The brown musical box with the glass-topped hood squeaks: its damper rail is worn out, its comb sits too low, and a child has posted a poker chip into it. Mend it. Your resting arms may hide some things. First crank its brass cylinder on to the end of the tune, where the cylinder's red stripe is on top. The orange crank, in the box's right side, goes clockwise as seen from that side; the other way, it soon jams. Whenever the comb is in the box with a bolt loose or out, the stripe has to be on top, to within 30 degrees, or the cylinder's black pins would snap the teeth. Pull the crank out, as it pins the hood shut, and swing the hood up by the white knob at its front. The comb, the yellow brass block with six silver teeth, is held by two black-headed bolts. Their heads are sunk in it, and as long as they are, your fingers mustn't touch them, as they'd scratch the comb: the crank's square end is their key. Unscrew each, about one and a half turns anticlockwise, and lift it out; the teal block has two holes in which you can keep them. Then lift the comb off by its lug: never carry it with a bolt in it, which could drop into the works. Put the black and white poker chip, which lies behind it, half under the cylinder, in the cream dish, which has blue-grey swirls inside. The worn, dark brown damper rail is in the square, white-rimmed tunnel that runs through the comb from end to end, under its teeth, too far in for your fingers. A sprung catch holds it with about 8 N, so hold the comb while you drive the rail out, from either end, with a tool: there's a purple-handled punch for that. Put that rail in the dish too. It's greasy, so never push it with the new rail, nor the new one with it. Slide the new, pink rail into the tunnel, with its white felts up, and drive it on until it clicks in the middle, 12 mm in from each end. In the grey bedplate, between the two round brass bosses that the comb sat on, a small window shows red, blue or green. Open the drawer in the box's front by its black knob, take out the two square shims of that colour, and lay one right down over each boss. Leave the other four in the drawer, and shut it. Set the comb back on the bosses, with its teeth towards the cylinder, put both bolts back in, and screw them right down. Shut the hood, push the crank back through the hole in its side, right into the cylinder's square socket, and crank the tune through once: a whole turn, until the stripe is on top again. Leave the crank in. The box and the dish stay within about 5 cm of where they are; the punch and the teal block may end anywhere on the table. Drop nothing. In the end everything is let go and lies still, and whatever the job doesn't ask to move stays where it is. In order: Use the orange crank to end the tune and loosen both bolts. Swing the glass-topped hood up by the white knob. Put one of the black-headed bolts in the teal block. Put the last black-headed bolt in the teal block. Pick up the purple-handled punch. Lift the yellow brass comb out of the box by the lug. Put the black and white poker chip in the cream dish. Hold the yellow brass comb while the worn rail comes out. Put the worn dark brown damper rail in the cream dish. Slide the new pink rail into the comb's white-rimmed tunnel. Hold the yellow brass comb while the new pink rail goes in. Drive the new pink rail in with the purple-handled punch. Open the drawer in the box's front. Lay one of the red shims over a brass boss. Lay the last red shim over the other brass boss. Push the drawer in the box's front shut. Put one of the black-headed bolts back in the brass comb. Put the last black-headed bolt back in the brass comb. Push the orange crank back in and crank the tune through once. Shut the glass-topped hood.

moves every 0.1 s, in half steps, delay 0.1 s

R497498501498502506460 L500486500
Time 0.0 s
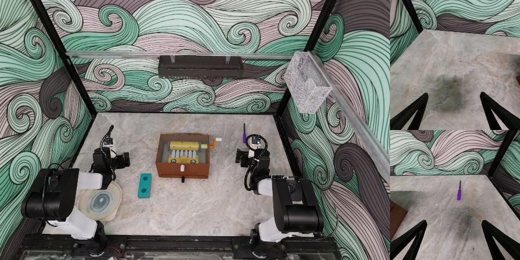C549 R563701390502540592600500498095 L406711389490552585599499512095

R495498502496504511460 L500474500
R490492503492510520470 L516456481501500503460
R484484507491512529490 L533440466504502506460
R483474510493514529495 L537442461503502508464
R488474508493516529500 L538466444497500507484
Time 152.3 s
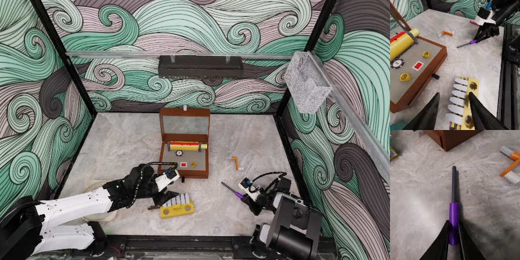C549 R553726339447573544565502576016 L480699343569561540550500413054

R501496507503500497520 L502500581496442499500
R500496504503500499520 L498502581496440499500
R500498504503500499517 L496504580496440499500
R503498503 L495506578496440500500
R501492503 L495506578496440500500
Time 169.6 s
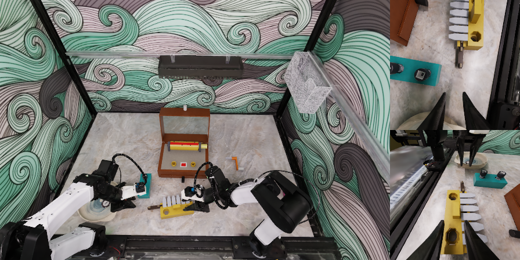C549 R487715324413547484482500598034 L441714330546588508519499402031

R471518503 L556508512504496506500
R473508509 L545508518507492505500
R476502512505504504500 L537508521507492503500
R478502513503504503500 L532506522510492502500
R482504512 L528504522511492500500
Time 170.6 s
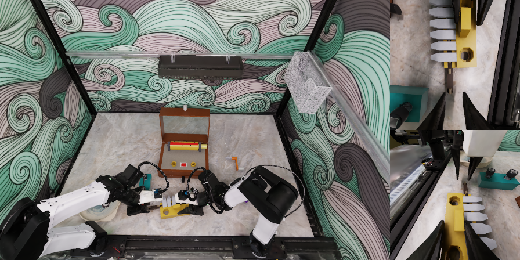C549 R482718323414548484482500598034 L453719328541591504515498401031

R487502510 L518496520510496497500
R489502511 L512494518509496499500
R491500512 L509494516509496499500
R492500510 L509494516509496499500
R492502510 L509492516509496499500
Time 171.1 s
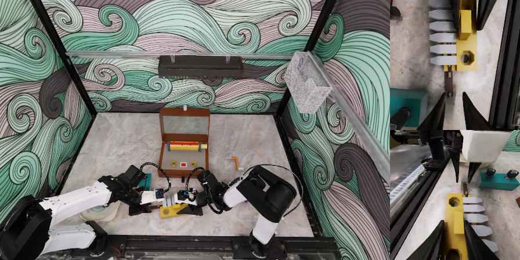C549 R482718323413547484482500598034 L453719328541591505516498401031

R493502508 L508492518510496497500
R496500505 L509492516507498499500
L506492513507498499500
L505494509
L504494506
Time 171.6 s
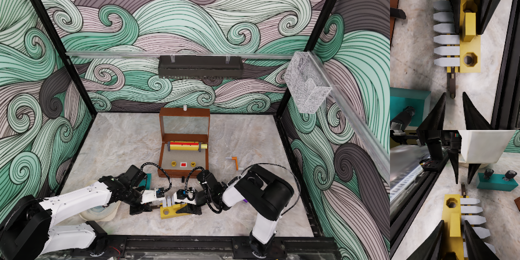C549 R481719324413547485483500599034 L454719330541591508517501401031

L504494506
L503494503
L503494503
L503496503
L501496503
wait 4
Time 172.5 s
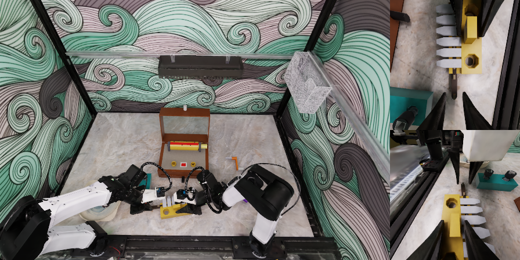C549 R481719324413547485483500599034 L454718330541591509517502402031

hold
R500500500500500500466 L499510497
R500500500500500500466 L497518497
R500500500500500500486 L497518497
R501500498500498500487 L494526493
R501500498500498500487 L494532489
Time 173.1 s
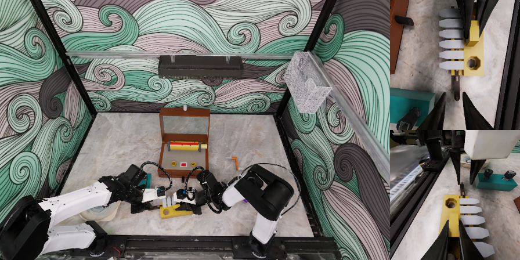C549 R481719324413547485483500599014 L455718331543590511517504402031

R501500498500498500487 L492538488495500502500
L492538488495500502500
L494538489
L495530491
L493524491
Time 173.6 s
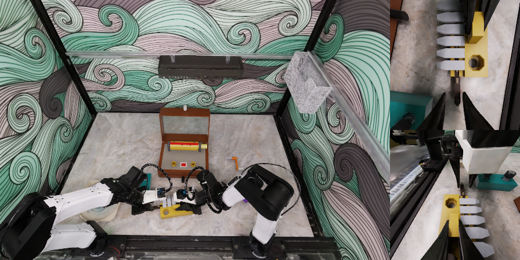C549 R481719324413547485483500599014 L455722331542590511517504402031

L494520489
L492520488495500502500
L491520486494500504500
L491520486492500503500
L491518486492500503500
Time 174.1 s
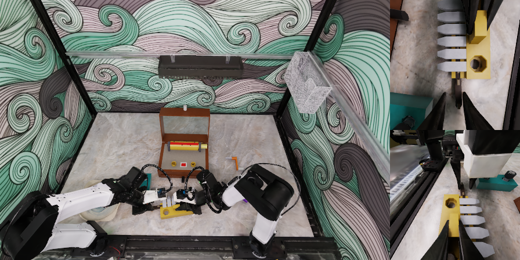C549 R481719324413547485483499599014 L455723331542590511517503402031

L495510491
L499502497
L501500498
hold
hold
hold
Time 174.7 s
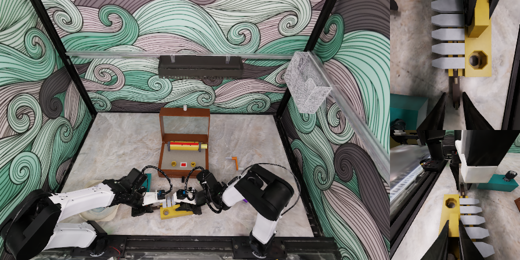C549 R481719324413547485482500598014 L454724330541591509517502402031

hold
L501500496
L501500496500498500470
L500500496500498500470
L501500498502498501488
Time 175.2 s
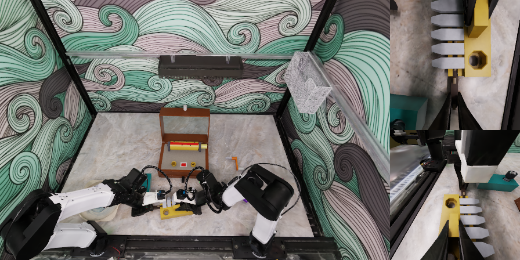C549 R481719324413547484482500598014 L454725330542590508517501402011

L500500500502498501490
L500500500502498501490
L500500500502498501490
R500504500 L498498499
R500508500 L497494501500500504490
R500508500 L496494500
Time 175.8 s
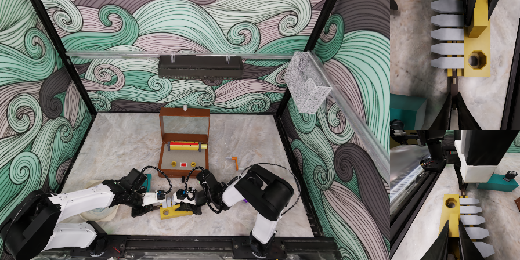C549 R481719324413547484482500598014 L454725329542590509518501402011

R500508500 L493494501
R500508500 L483496500
R500508500 L477496499
R500508500 L463496496
R502508501 L452496491
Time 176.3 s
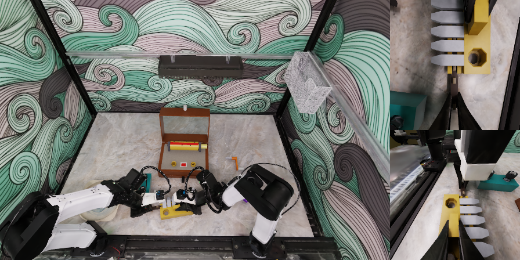C549 R481719324413547484482500598014 L452724329541591508519501402012

R502508501 L445498491
R502508501 L445498491
R503508499 L451498493
R504508500 L457496494503506503490
R504508500 L464496494503506503490
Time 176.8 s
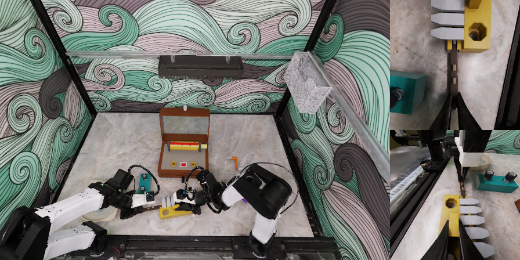C549 R480719324412546484482499598014 L442724327541591509520500402011

R504508500 L475496497
R505506498 L478498496
R504504500 L480498496
R504502500 L479498494
R504500500 L480498492
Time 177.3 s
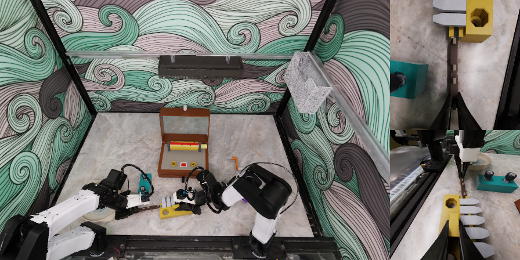C549 R480719324412545484482499598014 L438724328540591511521503402011

R504498500 L481500488498506499490
R505498498 L484500487496506499490
R503498497 L493498486496508499490
R503498497 L499498487496508499490
R505498498 L503496488497508497490
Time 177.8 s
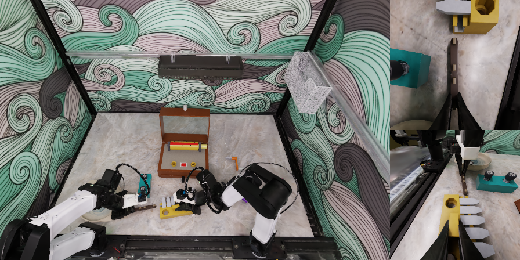C549 R480719324412545484482499598014 L435724327538592511520503402011

R504498500 L504496489497506497490
R504498500 L504496489497506497490
L504496491497504497490
L504498491497504497490
L502498494
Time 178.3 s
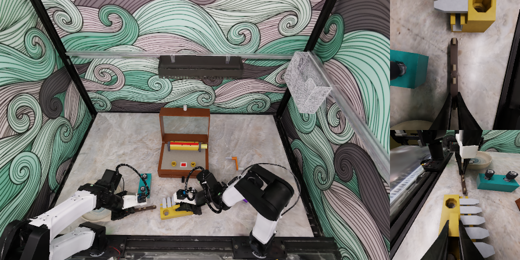C549 R481718324413547484482500598014 L435724326539592510519502402011

hold
hold
hold
hold
hold
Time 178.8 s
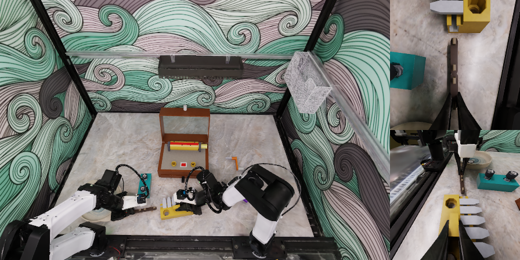C549 R481718324413547484482500598014 L435724326540591508518501402011

R499498502502502501521 L494488504
R499498502502502501521 L487476506
R497496501502500501518 L482448508
R496496499 L481424510
R496496499 L487434506
R496496499 L492434493496504500490
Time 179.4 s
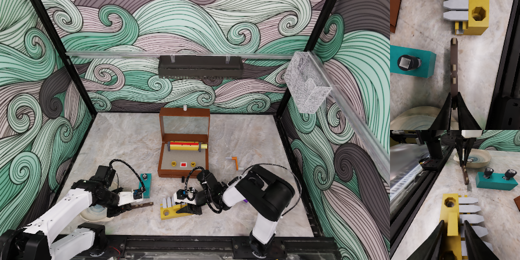C549 R481719324413548485483500599034 L432715329540591513520505402011

R498496499 L494432483491504501490
R498496499 L496438488493504501490
R502486501 L471448503496496500490
R508476501 L446468511494488500490
R507474503 L448478512496488500490
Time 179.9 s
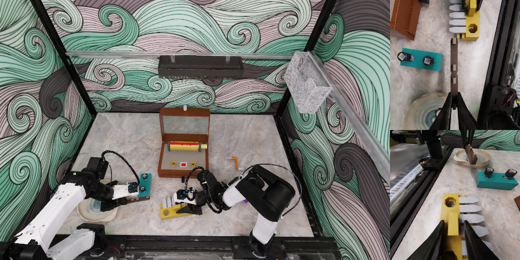C549 R482718324414549485483501599034 L427704330540591513524503403011

R509456504 L448498516498492499490
R514446508500500504500 L448520518498494499490
R518432509 L433532527500488500490
R510444508500500506500 L452526522
R525466508497508503500 L448526522504494501490
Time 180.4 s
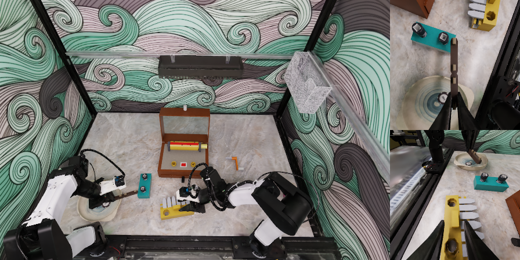C549 R485709324413548487485499599034 L414707334538591516536501407011

R545488507494518500500 L441528519504492501490
R561494509494526500500 L423534519500484500490
R546498508494522500500 L445526514502492501490
R545500512494524498500 L442518511504492501490
R550502516493528497500 L432512507506490502490
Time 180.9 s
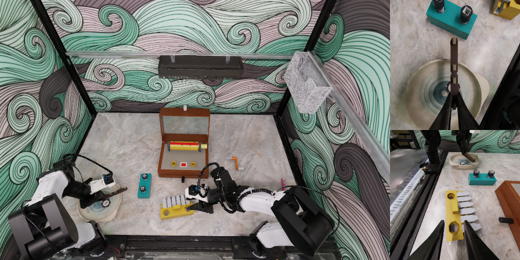C549 R493709325413549495495501600034 L404712336538591519545500411011

R564502517493534497500 L413512506504484501490
R546500514494526498500 L434506508504492501490
R555502513493530497500 L437512507503494503490
R568506514491536496500 L435520502501492503490
R566506513493534497500 L440520500499490502490
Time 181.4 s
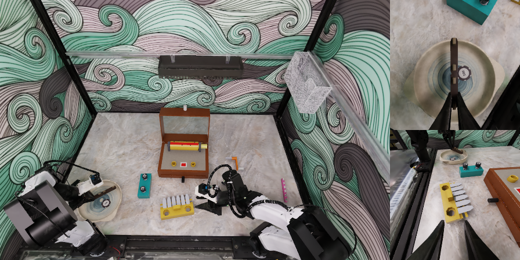C549 R505709327415551512515502599034 L390715336536590525556501417011

R571508511491536496500 L460512503
R576514509488536493500 L481504505
R569514506487532495500 L490500503
R570514502487532495500 L493502501
R576518498488532493500 L494502500
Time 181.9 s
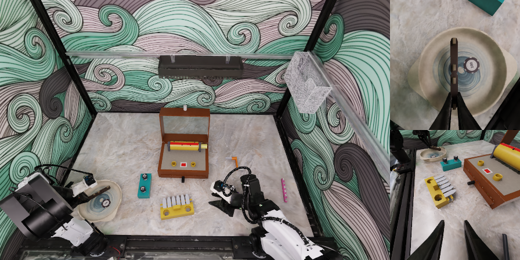C549 R518708331421552532538502592034 L386716336535590526558502418011

R568518497489528496500 L494502500
R568516493489528496500 L494502500
R568512491488526497500 L496502499
R559510491489522500500 L497502497
R559502493494522500500
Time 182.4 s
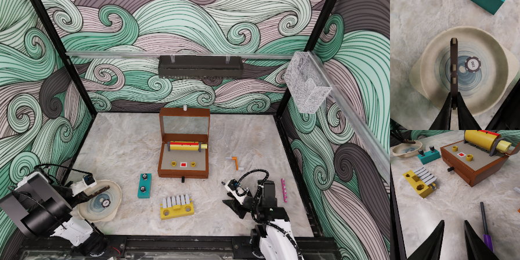C549 R535712333435559549563506577034 L385716337534590526557502418011

R561494499498522499500
R552488504500520500500
R558486506500522500500
R562488506501522498500
R557486508503522499500
